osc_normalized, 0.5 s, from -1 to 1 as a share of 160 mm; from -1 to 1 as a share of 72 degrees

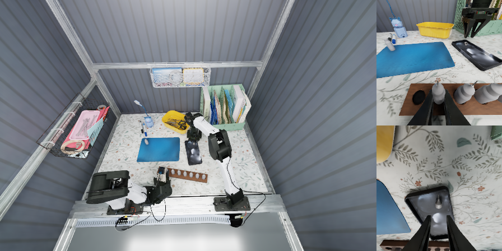R 407 -109 54, -1 -1 -100, -10 -99 1, 27. L 188 82 39, 92 -18 -35, -19 -98 0, 20. Camera -130 -60 892, 63 -1 -77, -3 -100 -1

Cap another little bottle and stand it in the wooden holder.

[0.000, 0.000, 0.000, 0.000, 0.000, 0.000, 0.41, -0.002, -0.002, -0.022, 0.012, 0.005, 0.005, 0.68]
